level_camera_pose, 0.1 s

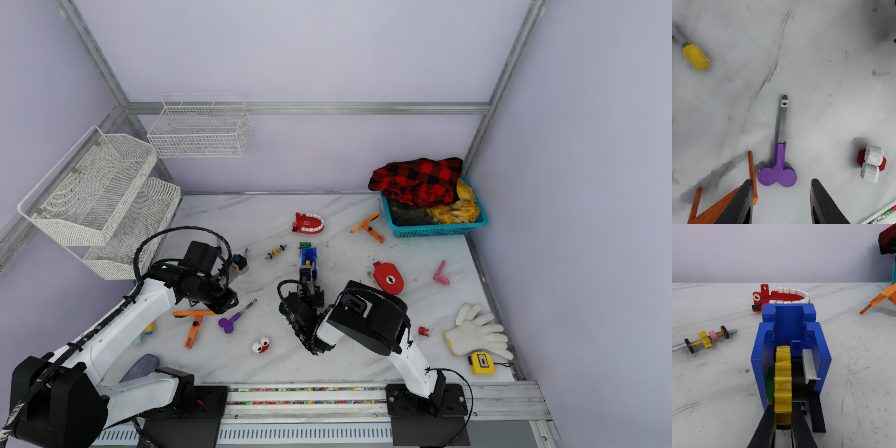R -84 828 432, -4 26 97, 100 0 4, 11. L -291 766 336, 20 95 23, 81 -3 -58, 38. Camera 883, 0 79 62, 100 -1 0
R479707358496526597600500504011 L427691334520595523581497442038

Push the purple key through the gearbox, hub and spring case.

R479707358496526597600500504000 L428698336516597520578500437038
